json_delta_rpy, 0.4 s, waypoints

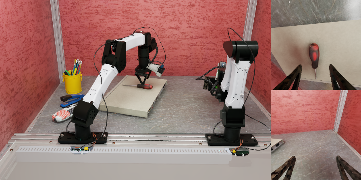R 364 -325 123, 99 -9 -12, -9 -99 -4, 95. L 434 46 98, 12 -5 -99, -92 36 -13, 63. Camera -963 66 651, 92 2 -40, 2 -100 0

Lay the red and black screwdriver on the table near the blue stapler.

{"right": {"position": {"x": 0.0, "y": 0.0, "z": 0.1}}, "left": {"position": {"x": 2.9, "y": 3.0, "z": 4.9}, "rotation": {"roll": -0.1, "pitch": -0.9, "yaw": 0.2}, "grip": 0.68}}
